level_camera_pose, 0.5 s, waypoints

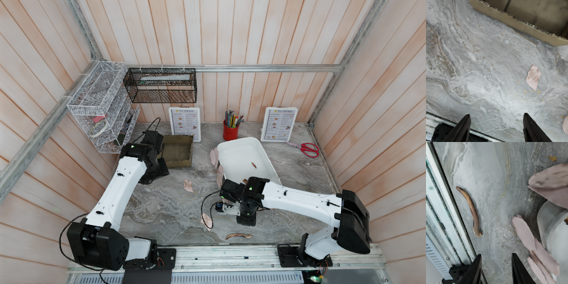R 119 772 237, 0 100 1, 15 -1 99, 35. L -235 686 375, -11 97 23, 91 1 41, 58. Camera 879, -1 78 63, 100 1 0
R530693309500600501515499599035 L441671344489597523591501541058

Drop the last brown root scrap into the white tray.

R528707299501600500506500600036 L441671344489597523591501541059
